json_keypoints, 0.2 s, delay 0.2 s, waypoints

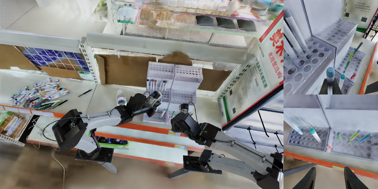R 185 -135 147, 61 23 -76, 14 -97 -19, 48. L 269 -31 183, 53 -76 -37, -82 -58 0, 9. Camera -157 44 926, 54 3 -84, 9 -100 2
{"right": {"points": [112.5, -163.4, 238.6, 180.5, -102.3, 153.6, 190.0, -168.6, 140.9]}, "left": {"points": [205.0, 60.0, 226.8, 257.0, -39.8, 182.6, 281.0, -22.9, 182.5]}}

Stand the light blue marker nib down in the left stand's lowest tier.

{"right": {"points": [112.2, -163.3, 238.2, 180.1, -101.9, 153.4, 189.8, -168.7, 140.6]}, "left": {"points": [202.6, 63.5, 212.7, 255.2, -32.8, 162.8, 273.9, -19.7, 162.6]}}
